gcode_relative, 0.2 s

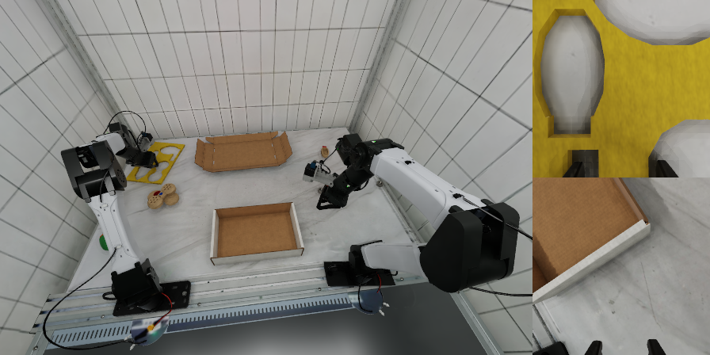R 184 -215 132, 7 42 -90, 83 -53 -18, 29. L 553 444 15, 45 -11 -88, -25 -97 0, 44. Camera -164 -1 675, 66 -7 -75, -11 -99 0

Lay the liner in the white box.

T1 G91 G1 X3.6 Y-9.2 Z4.3 A4.0 B-3.6 C10.4 S29.2
T2 G91 G1 X0.6 Y0.0 Z-0.2 A0.0 B0.0 C0.0 S44.1
